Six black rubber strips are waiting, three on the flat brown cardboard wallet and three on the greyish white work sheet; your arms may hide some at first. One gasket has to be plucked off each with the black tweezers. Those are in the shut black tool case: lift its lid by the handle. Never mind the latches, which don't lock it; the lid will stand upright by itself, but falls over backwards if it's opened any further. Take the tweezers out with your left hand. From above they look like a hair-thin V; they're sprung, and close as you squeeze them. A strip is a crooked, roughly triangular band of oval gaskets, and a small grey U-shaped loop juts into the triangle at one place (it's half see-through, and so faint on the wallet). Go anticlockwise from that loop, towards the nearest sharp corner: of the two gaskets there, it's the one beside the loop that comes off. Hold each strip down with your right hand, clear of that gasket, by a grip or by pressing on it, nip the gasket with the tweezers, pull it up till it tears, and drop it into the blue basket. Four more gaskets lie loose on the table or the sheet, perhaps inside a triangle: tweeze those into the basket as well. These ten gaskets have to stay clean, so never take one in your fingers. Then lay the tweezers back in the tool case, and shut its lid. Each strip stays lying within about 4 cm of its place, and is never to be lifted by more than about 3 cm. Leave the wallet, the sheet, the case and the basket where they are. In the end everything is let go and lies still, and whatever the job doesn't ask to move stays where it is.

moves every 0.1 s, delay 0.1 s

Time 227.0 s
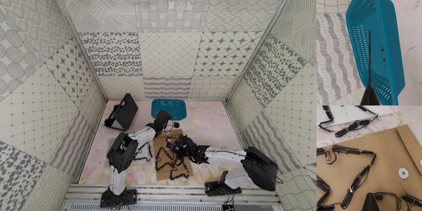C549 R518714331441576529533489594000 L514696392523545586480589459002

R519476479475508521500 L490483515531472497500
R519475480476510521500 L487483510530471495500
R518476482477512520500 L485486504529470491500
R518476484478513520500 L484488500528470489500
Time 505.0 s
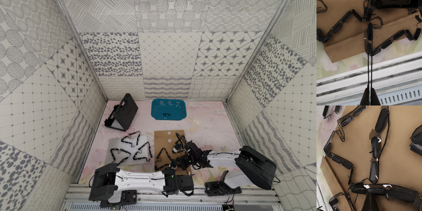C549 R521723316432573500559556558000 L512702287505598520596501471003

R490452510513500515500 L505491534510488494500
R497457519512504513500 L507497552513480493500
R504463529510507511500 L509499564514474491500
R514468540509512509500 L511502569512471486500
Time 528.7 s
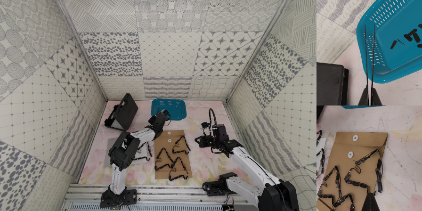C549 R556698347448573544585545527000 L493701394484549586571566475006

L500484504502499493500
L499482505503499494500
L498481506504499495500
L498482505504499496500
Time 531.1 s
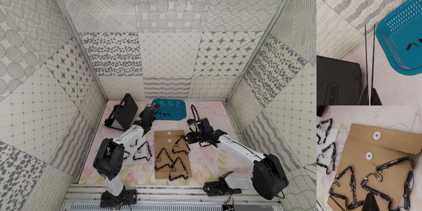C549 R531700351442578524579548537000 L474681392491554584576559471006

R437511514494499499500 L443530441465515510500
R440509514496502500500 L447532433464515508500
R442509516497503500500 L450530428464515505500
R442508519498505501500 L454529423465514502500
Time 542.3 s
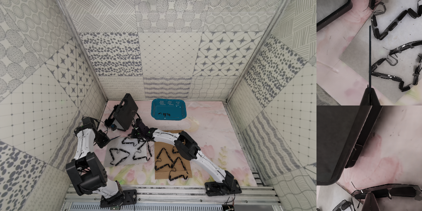C549 R443725375432566533573562527000 L415697345511596526570511429002

L479486520525504524500
R499499501 L476482527528504527500
L474480530529502530500
L473478533530501531500
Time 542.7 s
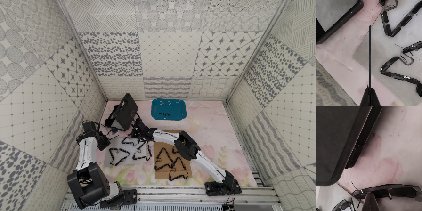C549 R443725375432566533574562527000 L412699347495590544562537431002

L472476531531499532500
L471471530532497533500
L471464528533495533500
L472457527535493533500
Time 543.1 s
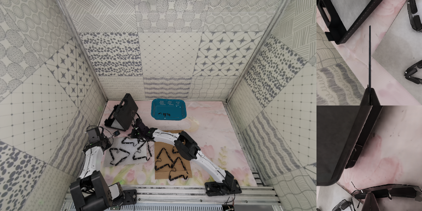C549 R443725375432566534574562527000 L408701351474575561548565441002

L474449522537491532500
L477443517538490530500
L480433510540488528500
L482425505542488527500
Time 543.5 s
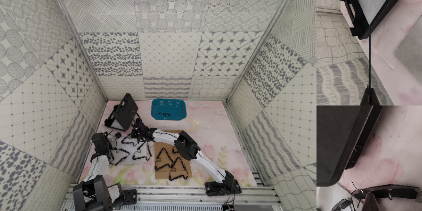C549 R443725375432565534573562527000 L405699353456550575531587461002

L486421499542488524500
L489419494542488522500
L491430494536490517500
L493442494530491513500
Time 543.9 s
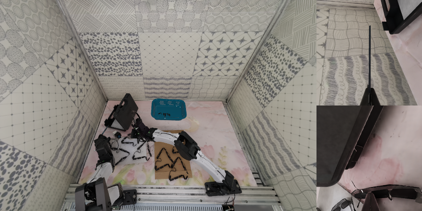C549 R443725375432565534573562527000 L404688352444518581515598488002

L493454495523493509500
L495465496516495505500
L495471497513496503500
L496475497511496503500
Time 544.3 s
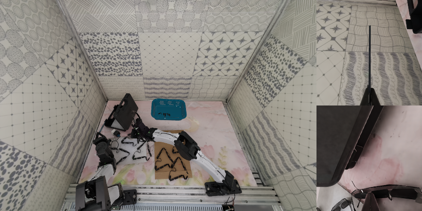C549 R443725375432565534573562527000 L403683352441506581510600499002

L496476497510497502500
L497478497509497502500
L498482498508498501500
L498485498507498501500
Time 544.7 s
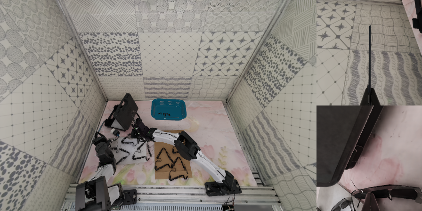C549 R443725375432565534573562527000 L402680351439502580508600504002

L499489499505499501500
L500494500
L501498501
hold
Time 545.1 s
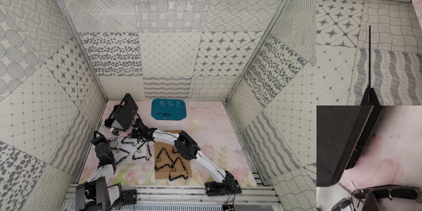C549 R443725375432565534573562527000 L402677351439497579507599509002

hold
hold
hold
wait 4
L500502500499500499514
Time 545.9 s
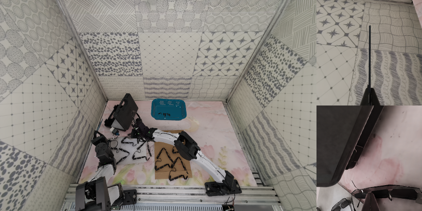C549 R443725375432565534573562527000 L402677351439497579507599509002

L500501500499500499506
hold
hold
hold
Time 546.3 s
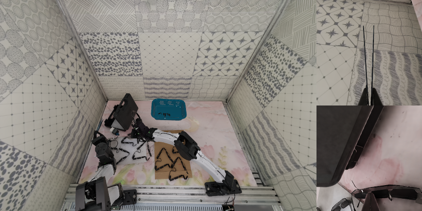C549 R443725375432565534573562527000 L402678351439498579508599508006

hold
L500497500
L500497500
L500497501
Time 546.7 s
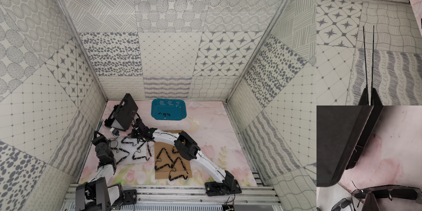C549 R443725375432565534573562527000 L402678351439499579508599508006

L500498501
hold
hold
hold
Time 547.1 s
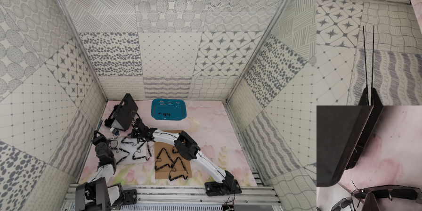C549 R443725375432565534573562527000 L402677351439498579508599508006

hold
L502496504501503498500
L505491509501506496500
L508503517495509489500
L511518523488512484500
L512534519481512478500
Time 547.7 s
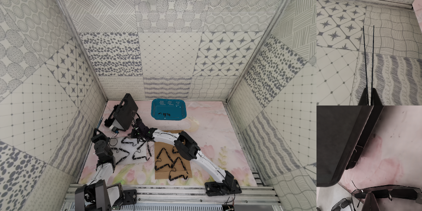C549 R443725375432565534573562527000 L403673355443501582515599509006

L513545511476512475500
L513551498472508473500
L512552487470505473500
L513552478467502473500
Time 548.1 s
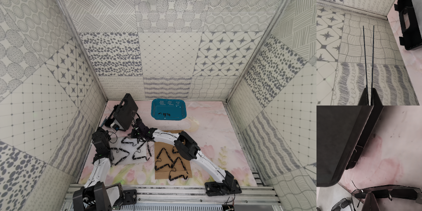C549 R443725375432565534573562527000 L405681359453530583536592487006

L514554471465500472500
L517554467464499472500
L520554465464498471500
L524552468465498469500
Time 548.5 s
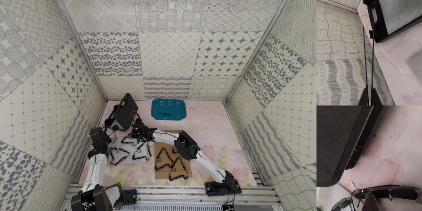C549 R443725375432565534573562527000 L408689354462561569555575464006

L528546470467498468500
L531540476470497467500
L533535480472497466500
L534534485474496467500
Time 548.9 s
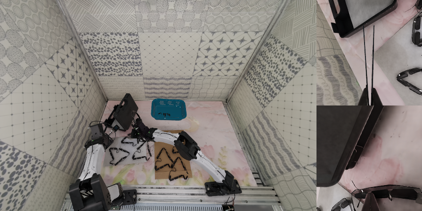C549 R443725375432565534573562527000 L413698351480585548573545449006

L534533487476496469500
L530530487479496474500
L525527487482497479500
L519518487487498485500
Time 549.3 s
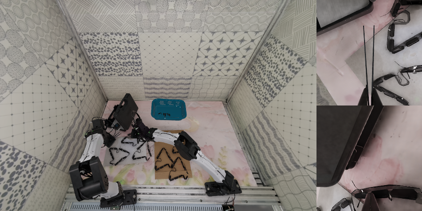C549 R443725375432565534573562527000 L418705351498595531583518448006

L515512488491500489500
L512507490494501492500
L511506491495501493500
L510506492495501494500
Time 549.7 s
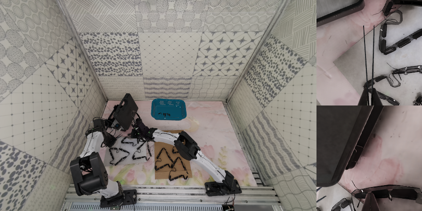C549 R443725375432565534573562527000 L419706350502596527585513448006

L509507492495501494500
L507506493496501495500
L505505495497501497500
L503502497
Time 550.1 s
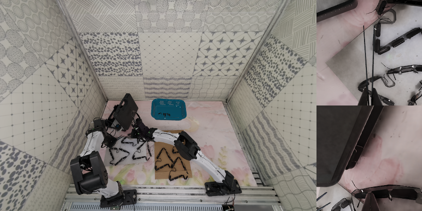C549 R443725375432565534573562527000 L421708349507597524585507447006

L501501498
hold
hold
hold
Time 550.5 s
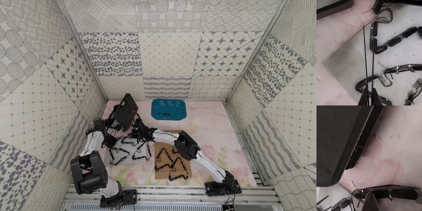C549 R443725375432565534573562527000 L421708348508597523585506447006

L502506499498501499500
L503512499496502498500
L504514498495502498500
L505513498496502498500
L504506499
L503503500
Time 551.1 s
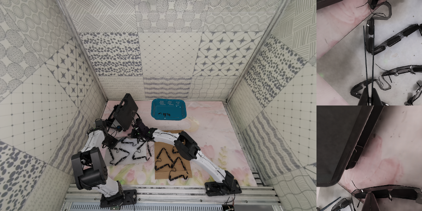C549 R443725375432565534573562527000 L422712348510598518584501446006

L502502500
L501502500
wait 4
L501506499498501499500
L502511497496500499500
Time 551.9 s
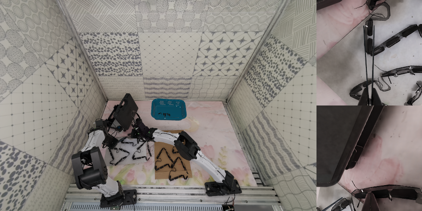C549 R443725375432565534573562527000 L423712348510598518584501446006

L501509497496499499500
L501505498
hold
hold
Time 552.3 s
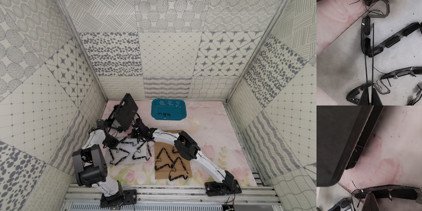C549 R443725375432565534573562527000 L423715348512598515584498445006

hold
R500502500 L499500499500498500500
R501504500 L499500499499496500500
R501505499 L499500499499496499500
R501507499499500499500 L499500499499496499500
R501506499 L499500499499497500500
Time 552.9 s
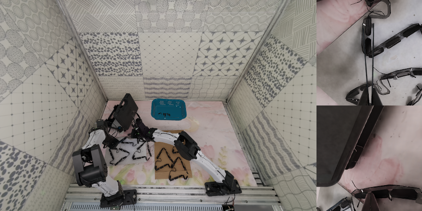C549 R443725375432565534573563527000 L423715348512598515585498447006

R501506499
R501506499
R501506499
R501506500
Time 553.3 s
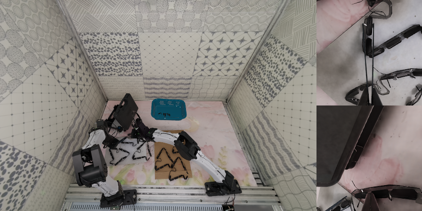C549 R443725375432565534573563527000 L423715348512598515586498449006

R501506499
R501506500
R501506499
R501506499
R500506499
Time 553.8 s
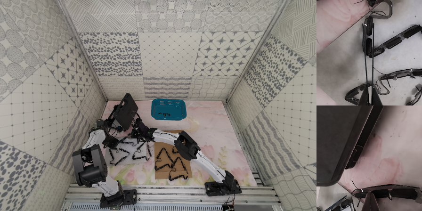C549 R443725375432565534573562527000 L423715348512598515586498449006

R501505500
R501505500
R501505500
R500505500
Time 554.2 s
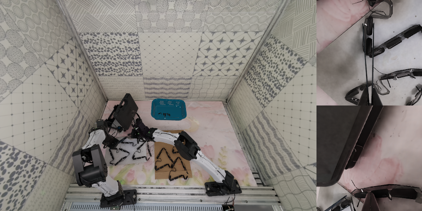C549 R443725375432565534573562527000 L423715348511598515586498449006

R500505499
R500505499
R500505500
R501505500
R501505500
R500504500
R500504499 L501502500
R500505499 L501503499499500499500
R500504499 L501503499499500499495
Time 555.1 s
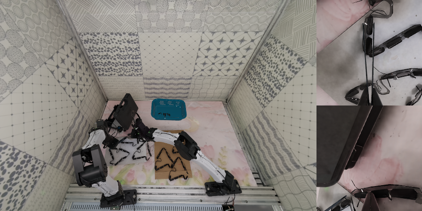C549 R443726375432565534573562527000 L423715348511598515586498449006

R501505500 L501504498499500499495
R501505500 L501503499
R501504500 L501503499
R500505499 L501495500502500500500
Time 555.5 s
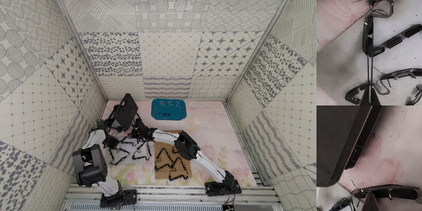C549 R443726375432565534573562527000 L423715348511598514586498449003

R500505499 L501488502504500501505
R500505499 L504482503504500501500
R501504500 L505475505504500501500
R501504500 L504469506505500501500
R501505500 L504463506505500500500
R501506499 L504465505505500499500
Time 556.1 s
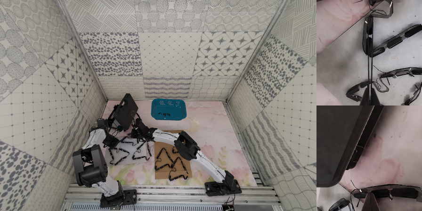C549 R442725376432565534573563527000 L423712348509599513586499449003

R501507498 L505469504504500498500
R503509497 L505474503504500498500
R502505498 L505480502504500498500
R502504499 L506487500503501498500
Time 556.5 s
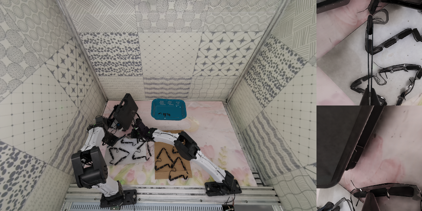C549 R442726375432565534573563527000 L423707349509599515586500450003

R502504499 L505489500502501498500
R502504499 L505489502503501498500
R502504499 L505489503504501498500
R502504499 L504490503504501499500
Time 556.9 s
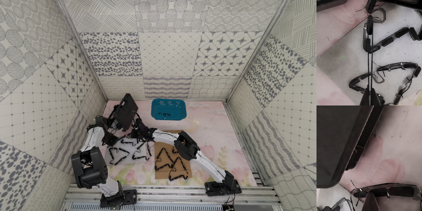C549 R442726375432565534573563527000 L423706348510598514586498450003

R502504499 L503492503503500499500
R502504499 L501496502
R502504498
R502504499
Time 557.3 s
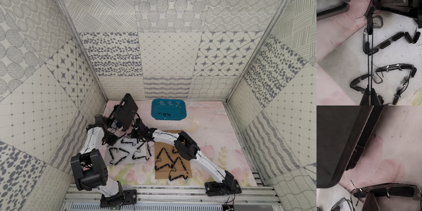C549 R442726376432565534573563527000 L424704349511598517586499449003

R502504499
R502504499
R502504499
R502504499
R502504499
R500484500502500502500 L499492496501500501500
R498464502504500504500 L498484493503500502500
R497443503505500507500 L497474485503500502500
R496422505507500510500 L496468479503501502500
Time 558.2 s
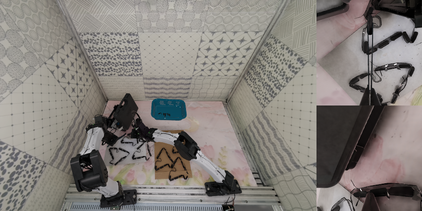C549 R442726375432565534573563527000 L425701348511598519586500449003

R504407508508500512500 L500474483502504505500
R510391511510501515500 L507483491502509507500
R518374512512500518500 L513492503504513512500
R525360518515501521500 L516496511507516516500
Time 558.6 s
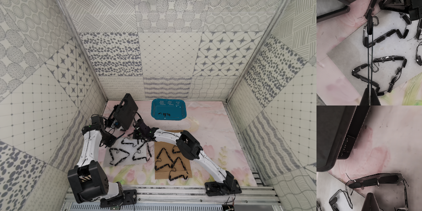C549 R450722372436570531577560524000 L427693344508597522584505445003

R532358516516500522500 L515497520511517520500
R536363511517499522500 L513499525513517522500
R540376502517498521500 L512501534516516523500
R542386495517497520500 L513503541518516524500
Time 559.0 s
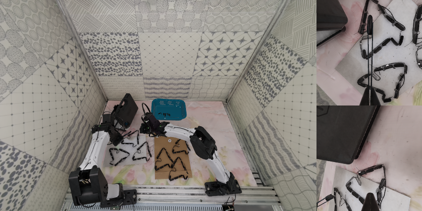C549 R467702373434567535575562523000 L436693350498595531569524431003

R544396489517496519500 L514502550521515525500
R545402487517495519500 L516501558524515525500
R544412484517494518500 L518498566527513525500
R543421481517494517500 L521496569529511525500
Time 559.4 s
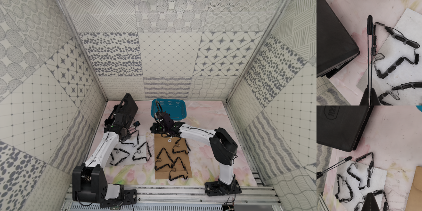C549 R486694366432566534574563525000 L446694362488586550548549427003

R539433479516493516500 L524490572532508525500
R537442477516493515500 L527484574535506524500
R533450477516492514500 L531481572538503523500
R531456477515492514500 L534479569540500522500
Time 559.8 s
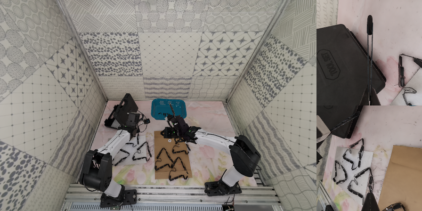C549 R504695355432567530573563526000 L458695381481565573525575439003

R528461477515492513500 L540479560541496519500
R526466478515492513500 L543478552543493517500
R524470478515492513500 L547481537544489512500
R522474479514492513500 L550480525545486507500
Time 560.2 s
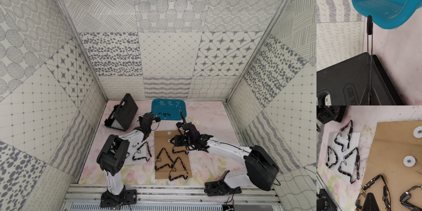C549 R518701343432569525573563528000 L476700395475536590507593465003

R514472486514492513500 L540482509540485501500
R506469492515493513500 L529483497535485496500
R498468500514494512500 L511484491526486494500
R494471504513495511500 L502488491520487494500
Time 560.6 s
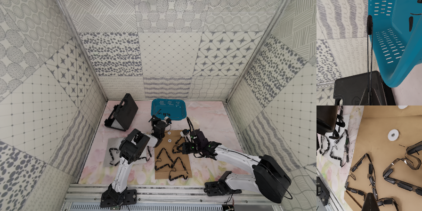C549 R527708334431570520572563529000 L493703397470508595504600493003

R490467510513496511500 L494489493514489495500
R488463513514497512500 L491492496509491496500
R486460515515497512500 L493495496506494497500
R486460515515498512500 L494497497504495497500
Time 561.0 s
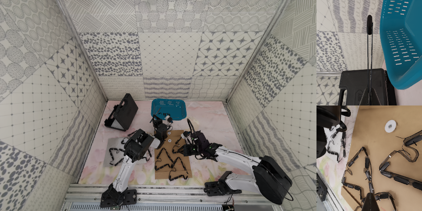C549 R527709333431570518572563529000 L492700397464501593507600502003

R486460515515498512500 L495499497504496498500
R486460515515498512500 L496499497503496498500
R487462515514498511500 L497500497503497498500
R489467513512499509500 L498502498
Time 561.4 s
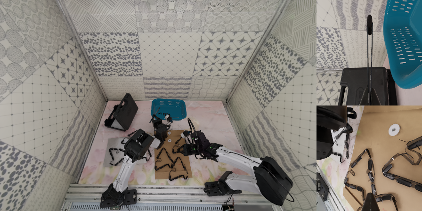C549 R526705334428566521569565533000 L491699396462499592508600505003

R492476511509499507500 L500501499
R494484508505500504500 L500501499
R497492505503500502500
R499497502
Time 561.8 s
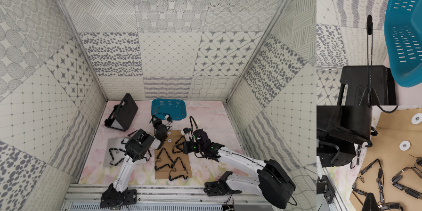C549 R524699337424560525564566539000 L491699396461498592509599506003

hold
hold
R501502499
R501502499
R501502499
R501502499
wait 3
R501502499
R501502499 L500501500499500501514
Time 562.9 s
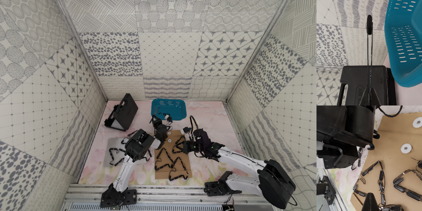C549 R524698337424559525564566539000 L491699396461498592509599506003

R501502499 L500501500499500501506
R501502499
R501502499
R501502499
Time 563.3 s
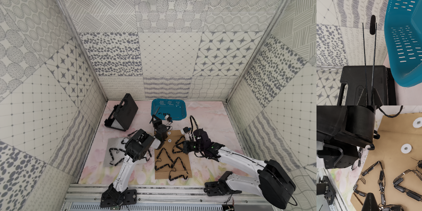C549 R524698337424559525564566539000 L491700396461498592509599506007

R501502499
R501502500
R501502500
hold
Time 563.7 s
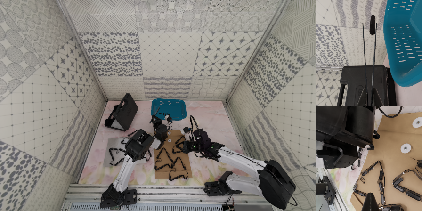C549 R524699337424560525564566539000 L491700396461498592508600505007

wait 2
L500492500500500494500
L499484500499501489500
L500482500496501481500
L500477500494502474500
L500480500491502469500
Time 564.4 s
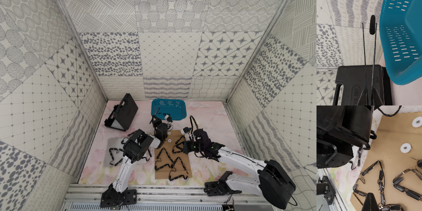C549 R524699337424560525564566539000 L491698395461507592518598500007

L500489501488503467500
L501496501486503466500
L499500500484503465500
L498499499484502466500
